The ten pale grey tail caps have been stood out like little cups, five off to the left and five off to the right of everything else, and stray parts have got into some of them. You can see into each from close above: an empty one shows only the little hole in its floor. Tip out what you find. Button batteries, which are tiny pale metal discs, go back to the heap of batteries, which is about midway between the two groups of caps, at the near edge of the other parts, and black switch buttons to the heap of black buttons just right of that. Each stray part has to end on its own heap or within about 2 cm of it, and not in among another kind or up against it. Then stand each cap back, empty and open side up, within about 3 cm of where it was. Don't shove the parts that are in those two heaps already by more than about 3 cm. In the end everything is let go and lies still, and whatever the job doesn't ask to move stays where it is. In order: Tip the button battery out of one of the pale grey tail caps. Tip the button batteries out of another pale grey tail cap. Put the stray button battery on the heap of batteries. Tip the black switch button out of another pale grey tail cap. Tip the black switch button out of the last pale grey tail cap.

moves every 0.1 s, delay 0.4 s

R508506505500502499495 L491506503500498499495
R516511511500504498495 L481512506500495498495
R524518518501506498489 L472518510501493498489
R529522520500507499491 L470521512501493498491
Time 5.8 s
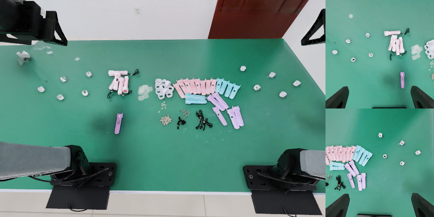C559 R598561334497589546600502503092 L424561336500589546600502496092

R530523519499507499495 L472522511500494498495
R530523519500506499490 L472522511500494498490
R530522520500506499490 L470522512501493498490
R530523519500506499495 L469523512501493498495
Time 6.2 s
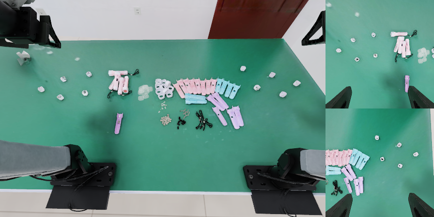C559 R604566339500588547600502497080 L415566339496588547600502505080

R531524520500506499490 L469523511501493497490
R532524520500506500490 L469523511501492497490
R532524520499507500495 L469523512501492498495
R531524520499507500490 L469524512501492498490
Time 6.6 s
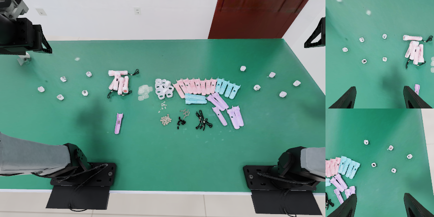C559 R613573346504588548599501489070 L403573342491588546599503514071

R531524520500507499490 L468524511501492498491
R530522518500507499495 L470523509500492497495
R522517511500506500500 L480516507500494497500
R519515510500506500491 L483513506501494498490
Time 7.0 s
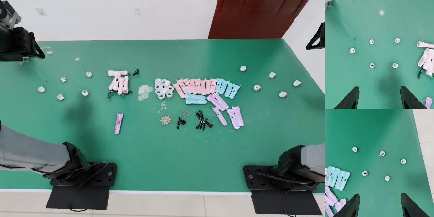C559 R623581353507588547598501482057 L392581346486588546597503524057

R518511510501506500491 L484510507502494498491
R518512509500505500495 L483511505501494498495
R517511508500505500500 L485512504501494498500
R515507508500504499500 L488509504501495498500
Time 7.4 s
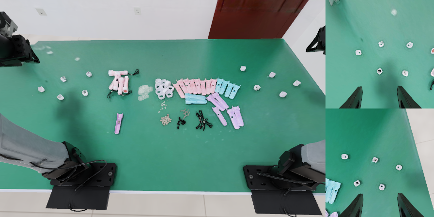C559 R630586359510587548597501477048 L384587349484588545596502529047

R514504508501504499500 L490507503501495498500
R514501508502504499500 L490507503501495498500
R514499508502504498500 L490506503501495499500
R514498508502504498500 L490506503501495499500
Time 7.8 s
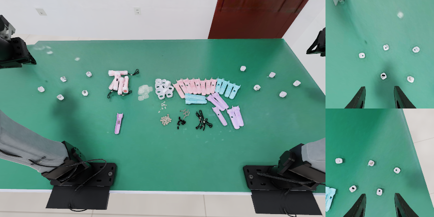C559 R633591361511588546597502474043 L379590351482588545594502533043

R514498509502504498500 L490506502501495498500
R512496509503503498500 L492505501500496498500
R511493508503503498500 L495503500500496499500
R509491506503502498500 L496500501501497499500
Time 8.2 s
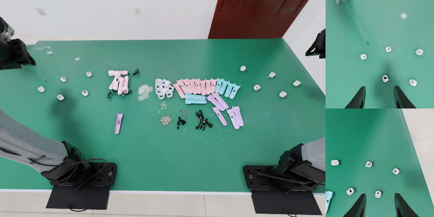C559 R635594362511589545596502472043 L377592352481587545594502535043

R509491506503502498500 L497499501501497499500
R509492506503502498500 L497499501501497499500
R509492506503502498500 L497499501501497499500
R509492506503502498500 L497499501501497499500
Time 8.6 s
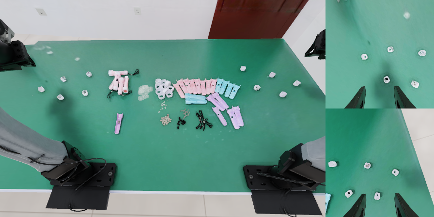C559 R636595362512589545596502471043 L376594351482588544593501537043

R509492506503502498500 L497499502
R509492506503502498500 L497499501
R507493504502502499500 L497498501
R504496502 L497498501
R502499501 L497498501
L497498501
L497498501
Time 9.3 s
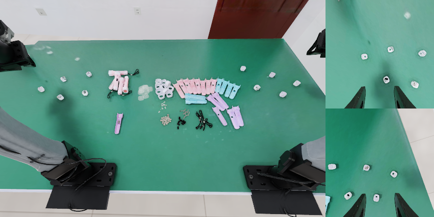C559 R638593364514588546595501470043 L376594352482588543593501537043

L497498501
L497498501
L497498501
L497498501
L498497502
L498497502
L499497502
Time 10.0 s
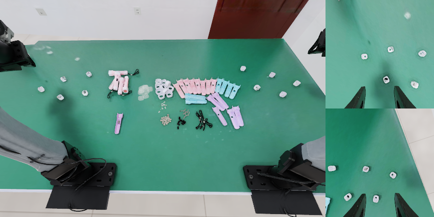C559 R638593364514588546595501469043 L375594351482588543592500538043

L499496502
L499496502
L499496502
L499496502
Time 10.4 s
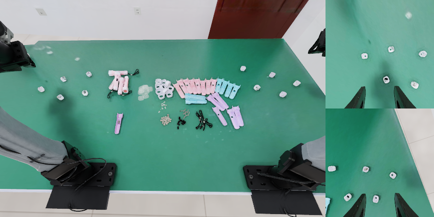C559 R638593364514587546595501469043 L375594351482588543592500539043

L505500500504503502500
L511504499506506503500
L525513492509510503500
L537516488511515503500
L545516487514518503500
L548518488514520503500
L538513491509516501500
L540514492509517501500
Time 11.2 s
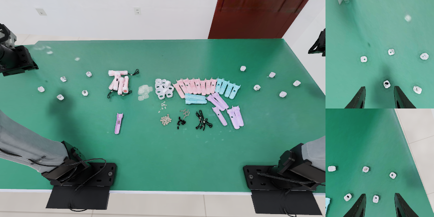C559 R638593364514587547595501469043 L377599351479583552593501536043

L542515494513519502500
L539513493510517501500
L541516493510518499500
L544517494513519500500
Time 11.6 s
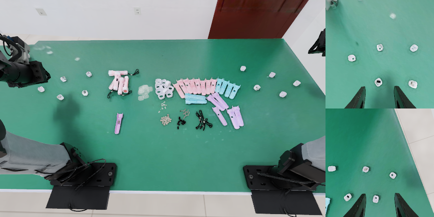C559 R638593364514587546595501469043 L386603348483575564597501525043

L539515493509516500500
L540518494510516499500
L537517498512516500500
L537521495510515498500
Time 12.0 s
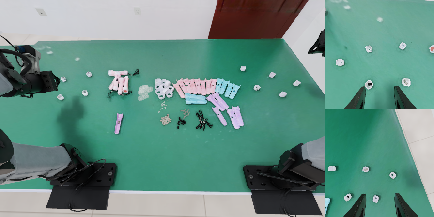C559 R638593364514587546595501469043 L394609346489565575599501513043

L532522497507513497500
L526521501506511497500
L524524501503509497500
L522523499502507496500
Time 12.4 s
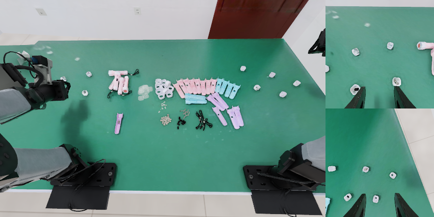C559 R638593364514587546595501469043 L402614346496555584600502503043

L520519498501506496500
L518518497500506496500
L517516498501506496500
L517515498501505496500
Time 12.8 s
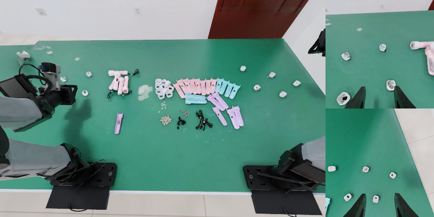C559 R638593364514587546595501469043 L404618348500547588600504497043

L518515497500505496500
L518513496500505496500
L516510495499505496500
L515508495498505497500
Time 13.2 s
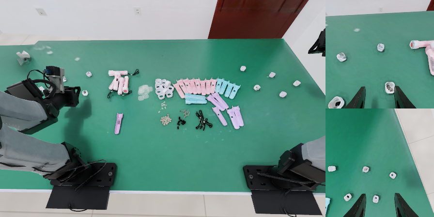C559 R638593364514587546595501469043 L405621349502544590600504496043

L515506495499504497500
L514505495499504497500
L514506495499504497500
L514506495499504498500
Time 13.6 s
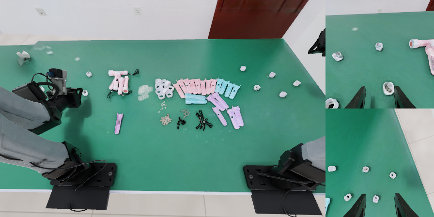C559 R638593364514587546595501469043 L406623350503544590600503496043

L514506495498504498500
L514506495498504498500
L513505495499504498500
L512504495499504498500
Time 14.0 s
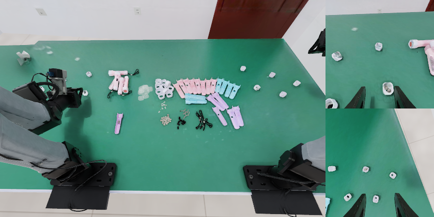C559 R638593364514587546595501469043 L406623350503543590600502496043

L512505495499504498500
L512504495499504498500
L512504495499504498500
L512504495499504498500
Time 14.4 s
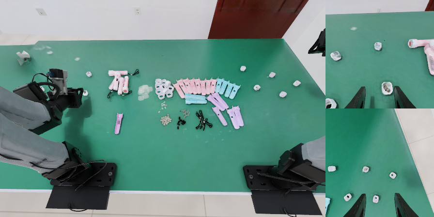C559 R638593364514587546595501469043 L406623350503544590600502495043

L512504495499504498500
L512504495499504498500
L511503496499504499500
L508501498
L504499499
L503498499
L503498499
L502498500
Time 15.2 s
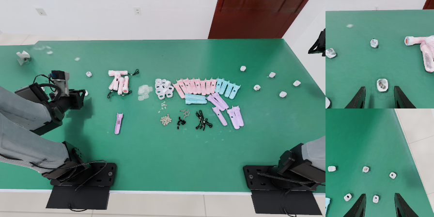C559 R638593364514587546595501469043 L409625349507545589600499493043

L502498500
L502498500
L502498500
L502503504504503501500
L501508507506504501500
L503514505503504499500
L504517502501504497500
L503511504503503498500
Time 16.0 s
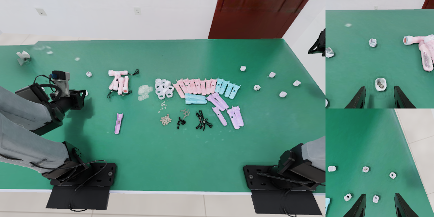C559 R638593364514587546595501469043 L409624349507542590600501492043

L502512504502502498500
L502511504502501497500
L501508504501501497500
L501509503501501497500
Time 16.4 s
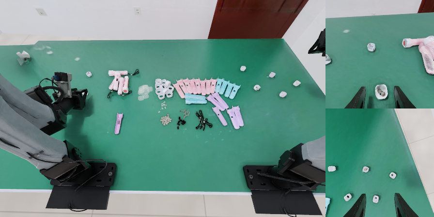C559 R638593364514587546595501469043 L410627352511537592599502488043

L501507504503501498500
L500507503503500498500
L500506502
L500503502
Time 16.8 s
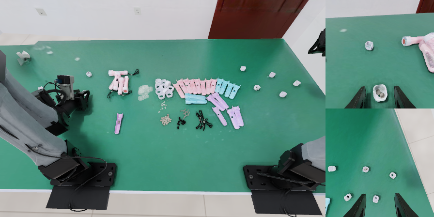C559 R638593364514587546595501469043 L410630352512535593599501486043

L499501502
L499501502
L499501502
L499501502
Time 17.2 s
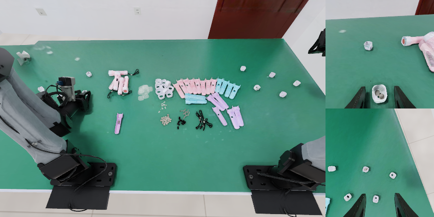C559 R638593364514587546595501469043 L410631353513533594599501486043

L499501502
L499501502
L499501502
L499500502
L499499502
L499498502
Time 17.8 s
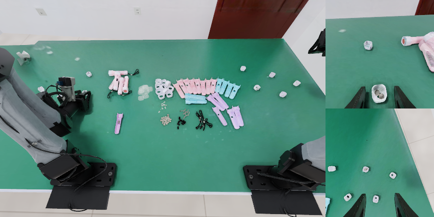C559 R638593364514587546595501469043 L410632353513533594599500486043

L499499502
L499499502
L499499502
L499499502
L499499502
L499499502
L499499502
L499499502
L499499502
L499499502
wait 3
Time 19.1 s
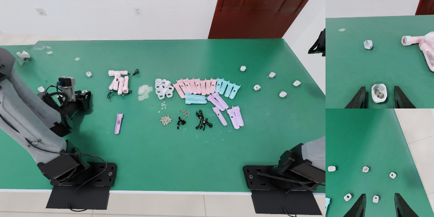C559 R638593364514587546595501469043 L410632353513532594599500487043

hold
L500500500499500500495
L500500500499500500495
L500499500500500500494
L499498500501500501494
L500498500500500501494
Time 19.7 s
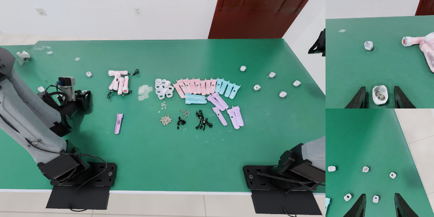C559 R638593364514587546595501469043 L410632353513532594599500486041

L500498500500500501494
L500498500500500501494
L499498500501500501494
L499497500501500501494
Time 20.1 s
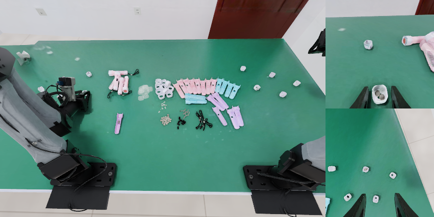C559 R638593364514587546595501469043 L410632353513533594599499486033

L499498500500500501494
L499498500500500501494
L499498500501500501494
L500497500501500501494
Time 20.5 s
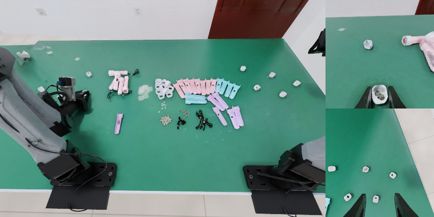C559 R638593364514587546595501469043 L410632353513533594599499486024

L500498499500500501494
L500498499500500501495
L500498499500500501507
L499485501504500500500
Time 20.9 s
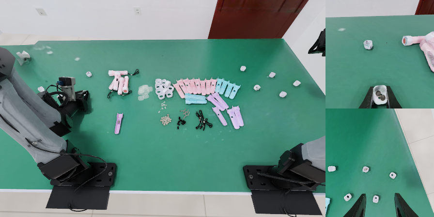C559 R638593364514587546595501469043 L410632353513533594599499486019

L498472502507500500500
L504452501510499500500
L509440498510498499500
L523453490501495499500
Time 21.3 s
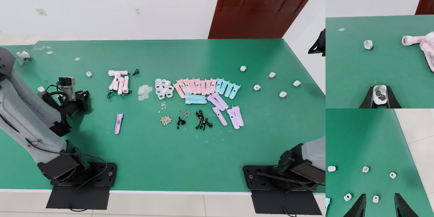C559 R638593364514587546595501469043 L410632353513533593599499486019

L531472484493492500500
L528484483490489503500
L522491483489486505500
L520498482486484505500
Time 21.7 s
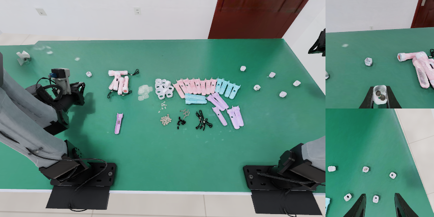C559 R638593364514587546595501469043 L414616354515526595599499485019

L512499486489485505500
L509495489490483505500
L512492491488483505500
L509488495492484504500
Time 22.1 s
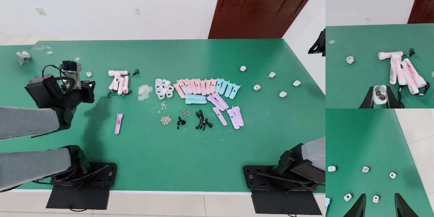C559 R638593364514587546595501469043 L431614348514543589599497486019

L509485497494482503500
L513489493490482503500
L511490494492484502500
L513489495493482501500
